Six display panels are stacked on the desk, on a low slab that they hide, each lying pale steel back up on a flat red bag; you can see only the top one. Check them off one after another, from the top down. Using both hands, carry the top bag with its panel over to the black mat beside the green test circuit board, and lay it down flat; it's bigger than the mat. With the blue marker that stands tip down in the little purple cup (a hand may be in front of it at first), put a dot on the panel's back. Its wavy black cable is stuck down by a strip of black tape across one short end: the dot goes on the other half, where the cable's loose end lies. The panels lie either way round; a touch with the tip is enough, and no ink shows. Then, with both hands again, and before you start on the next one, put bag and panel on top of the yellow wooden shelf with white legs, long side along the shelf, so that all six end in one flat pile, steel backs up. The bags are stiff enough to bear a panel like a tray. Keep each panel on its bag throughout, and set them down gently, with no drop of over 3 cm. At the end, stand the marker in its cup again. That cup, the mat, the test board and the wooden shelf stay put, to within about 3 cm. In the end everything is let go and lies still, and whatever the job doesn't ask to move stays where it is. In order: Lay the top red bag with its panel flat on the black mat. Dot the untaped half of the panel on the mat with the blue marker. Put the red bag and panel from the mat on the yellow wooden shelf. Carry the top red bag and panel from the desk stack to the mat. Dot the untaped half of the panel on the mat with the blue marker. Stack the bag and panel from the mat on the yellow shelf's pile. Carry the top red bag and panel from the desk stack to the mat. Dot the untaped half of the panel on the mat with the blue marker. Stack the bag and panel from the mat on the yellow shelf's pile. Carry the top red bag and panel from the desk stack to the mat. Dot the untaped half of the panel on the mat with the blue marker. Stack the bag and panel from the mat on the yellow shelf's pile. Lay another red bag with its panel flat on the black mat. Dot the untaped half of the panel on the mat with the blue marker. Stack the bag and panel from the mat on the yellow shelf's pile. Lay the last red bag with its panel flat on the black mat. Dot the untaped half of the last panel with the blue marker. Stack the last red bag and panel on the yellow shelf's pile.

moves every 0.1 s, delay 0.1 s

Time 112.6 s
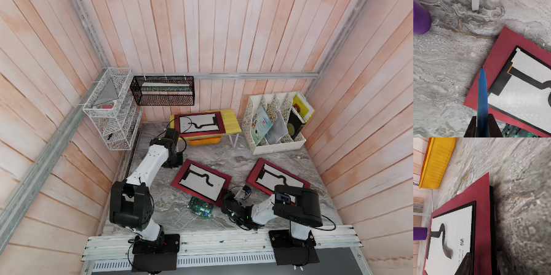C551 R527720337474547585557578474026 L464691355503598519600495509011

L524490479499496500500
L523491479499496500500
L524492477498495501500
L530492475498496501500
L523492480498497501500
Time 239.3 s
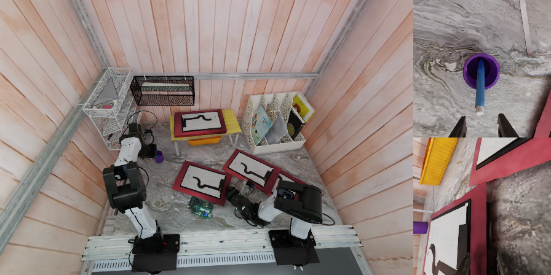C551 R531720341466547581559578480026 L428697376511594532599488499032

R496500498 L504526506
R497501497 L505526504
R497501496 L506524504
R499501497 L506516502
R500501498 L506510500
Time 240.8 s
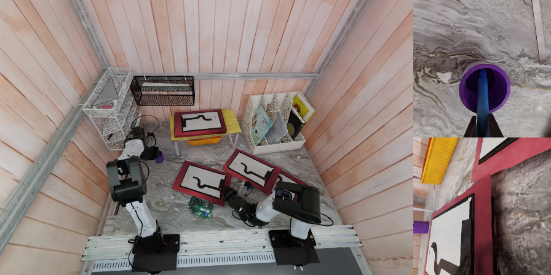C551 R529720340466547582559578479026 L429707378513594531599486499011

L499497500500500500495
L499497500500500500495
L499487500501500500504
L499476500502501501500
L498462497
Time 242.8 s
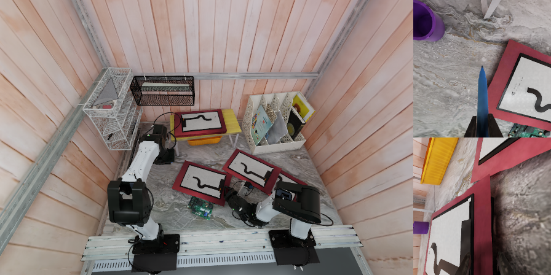C551 R529720340467547582559578479026 L457688357509598519599490505011

L520503476495495505500
L525504472494495505500
L519503478495496505500
L517503478495496505500
L518504476495497506500
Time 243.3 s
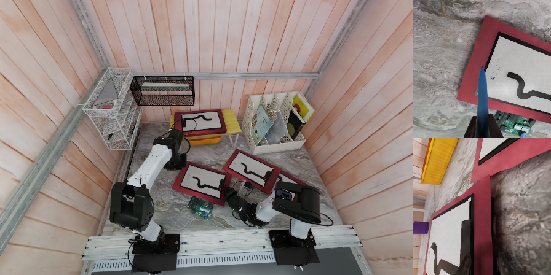C551 R529720340467547582559578479026 L469689350507599513599492506011

L523505472494499506500
L515504478495499505500
L507509482496499506500
L502515485496499506500
L503518484496501506500
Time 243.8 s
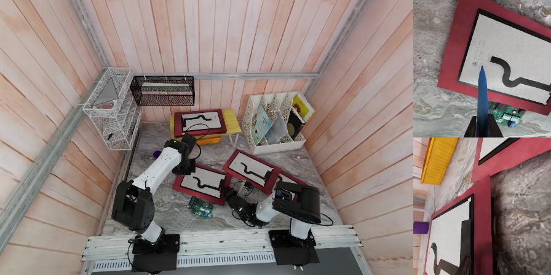C551 R529720340467547582559578479026 L478691343505600507600495505011

L502513490498501505500
L499513496500500504500
L497515499501499504500
L496517499500499504500
L496514500501499504500
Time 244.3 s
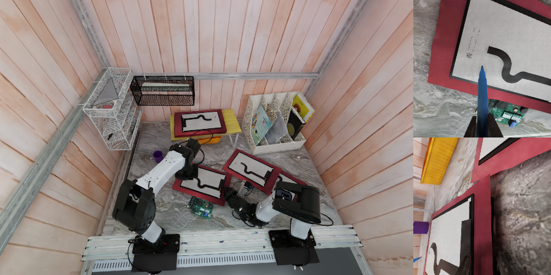C551 R529720340467547582559578479026 L480696339504600504600496503011

L496512501501499504500
L496513501501500504500
L496513501501500504500
L496514501501500504500
L496512501500500504500
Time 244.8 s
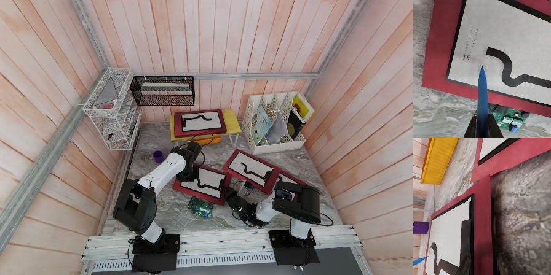C551 R529720340467547582559578479026 L481699340505600505600495503011

L495510501500500504500
L495508500500500505500
L494508499499500505500
L494508499499500505500
L493508499499500505500
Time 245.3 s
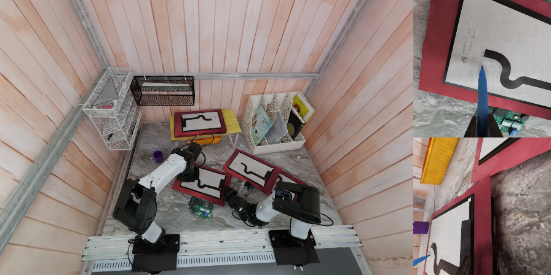C551 R529720340467547582559578479026 L482700340505600506600495503011

L494507499499500504500
L494506499499500504500
L494506499499499504500
L494506499499499504500
L495505499499499503500
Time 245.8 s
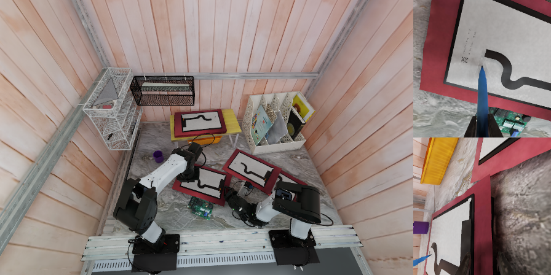C551 R529720340467547582559578479026 L482700340503600507600497502011

L495505499
L495505498
L495505498
L495505498
L495505498
L495505498
L495505498
L495505499
L495504499
L494494501499500502507
L493484504500501502500
L488470508499504501500
L485458510500507500500
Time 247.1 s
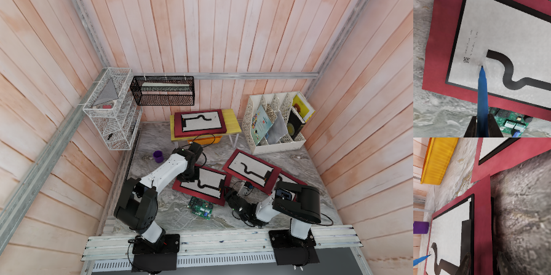C551 R529720340467547582559578479026 L480699340500600505600500502011

L489457510501508498500
L483466511501507497500
L475476513500506496500
L469479518500505495500
L471481523501505493500
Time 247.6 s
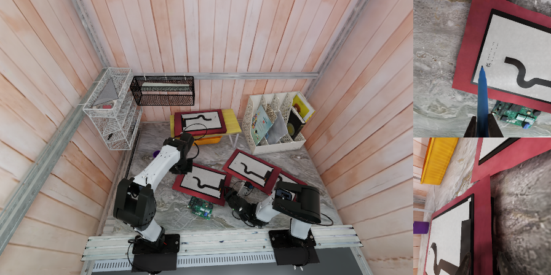C551 R529720340467547582559578479026 L469690347499600506600501500011

L474482526503506492500
L475482527504506491500
L486483521504506492500
L486483522505506492500
L484483524505506492500
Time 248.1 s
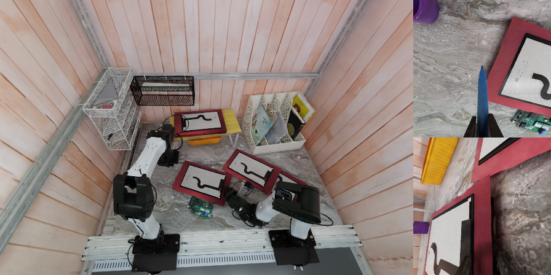C551 R529720340467547582559578479026 L456689355501600506600499500011

L476482529505504491500
L482482524505504492500
L483482523505504492500
L483482523505505492500
L477481528506503492500
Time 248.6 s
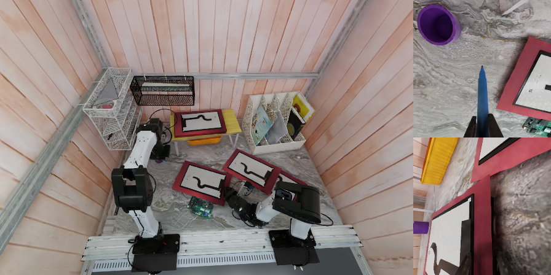C551 R529720340467547582559578479026 L444687364504600508600496500011

L483483521506503493500
L483485520505503493500
L482485521505503493500
L482485522505502494500
L483491519505501494500
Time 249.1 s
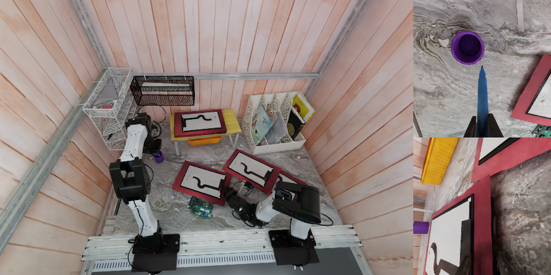C551 R529720340467547582559578479026 L431687373505599509600494503011

L489495516504501494500
L496504514504502494500
L501510513504502494500
L506515512505502495500
L508519513506502495500
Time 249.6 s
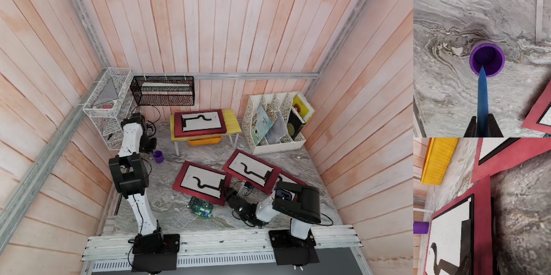C551 R529720340467547582559578479026 L427693375506600507600494504011

L508519515506502495500
L509517519507502495500
L509516520507502495500
L508522522507502495500
L508521522507502495500
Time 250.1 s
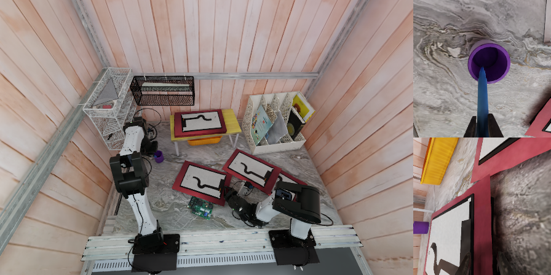C551 R529720340467547582559578479026 L427698374506600507600493504011

L508521522507502495500
L508521519506502495500
L508520517504502495500
L508520514503502495525
L508520514503502495525
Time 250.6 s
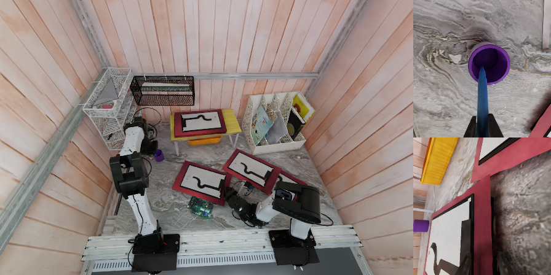C551 R529720340467547582559578479026 L427700378506599511600494504021

L509513511502502495514
L508492510505502496500
L505480510507501498500
L502481507506501499500
L500472504505501499500
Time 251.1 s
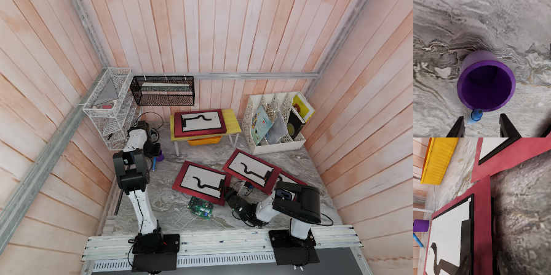C551 R529720340467547582559578479026 L429707380511599510599489503035

L499464502505501500500
L509459494504502493500
L520461484502502486500
L519475482500502487500
L523486479501502483496
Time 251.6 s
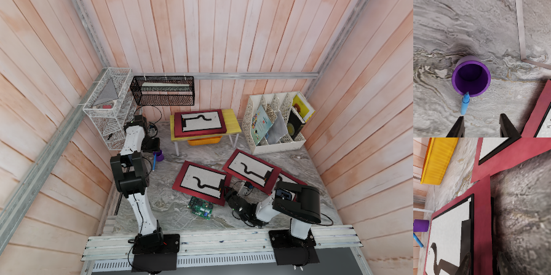C551 R529720340467547582559578479026 L433694380519597518598481499035

L526496476502502480500
L531501472503501476494
L533499476506501475500
L534497480508501474494
L535497482509501474500
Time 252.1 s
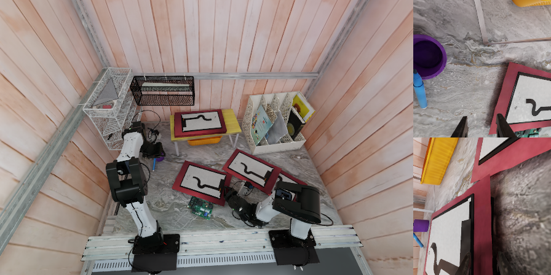C551 R529720340467547582559578479026 L445694371544587521590456496026

L530506484509501475500
L526514486508501477500
L521523490508500479500
L517528493508500480500
L515529495508500481500
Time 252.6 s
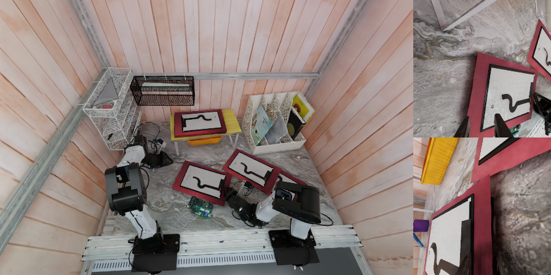C551 R529720340467547582559578479026 L456702363566571526574434490025

L513530497508499482500
L512534497507500483500
L511535495505499485500
L507526497503499488500
L503521499504499492500
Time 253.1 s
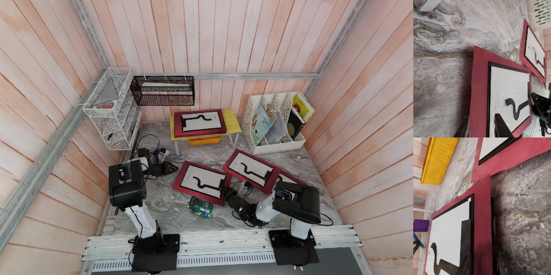C551 R529720340467547582559578479026 L462713360577556530562423484025

L501519501504499494500
L500520497502499495500
L500517495499498495500
L499512495498498496500
L503510493496498496500
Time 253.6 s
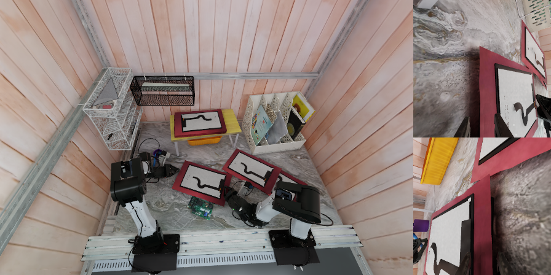C551 R529720340467547582559578479026 L462716362579552534560423479025

R500500499 L506511490493497496500
R500501499 L509512487492497496500
R500501500500499500500 L508511488492498496500
L509508491495499498500
R500501499 L509507492498500498500
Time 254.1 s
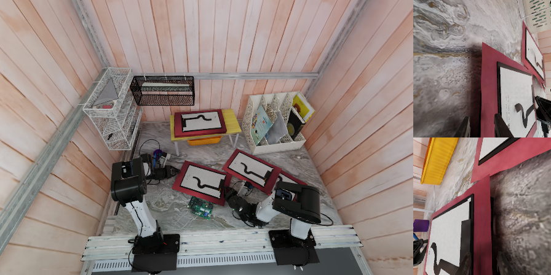C551 R529720340466546582559578480026 L464718361579551534559421483025

R499502498 L510507491499501499500
R499502499 L508506492
L504504494
L502503495
L501504494
